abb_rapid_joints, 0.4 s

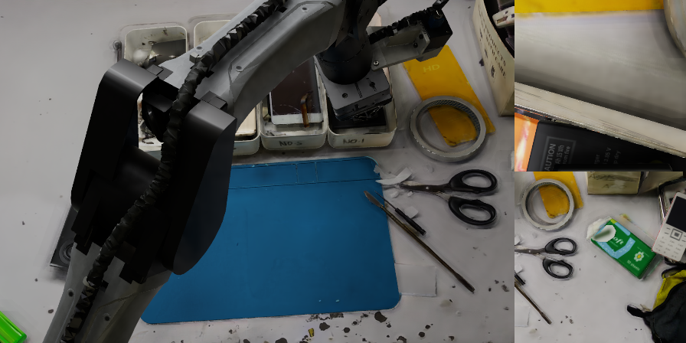R joints -14 76 99 -84 -7 -12, 272 -277 322, 48 0 -87, 0 -100 0, 93. L joints -32 145 129 -57 5 40, 465 -81 38, 20 -23 -95, -95 -30 -13, 59. Camera -4 5 704, 48 4 -88, 1 -100 -4
T_ROB_R: MoveAbsJ [-13.6,76.5,99.2,-84.4,-6.5,-12.3], vmax, fine, tool0;
T_ROB_R: g_MoveTo 93.1;
T_ROB_L: MoveAbsJ [-32.1,145.1,129.1,-57.1,5.1,40.5], vmax, fine, tool0;
T_ROB_L: g_MoveTo 58.6;

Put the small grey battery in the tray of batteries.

T_ROB_R: g_MoveTo 93.2;
T_ROB_L: MoveAbsJ [-31.3,142.9,136.6,-66.9,5.5,38.4], vmax, fine, tool0;
T_ROB_L: g_MoveTo 57.6;
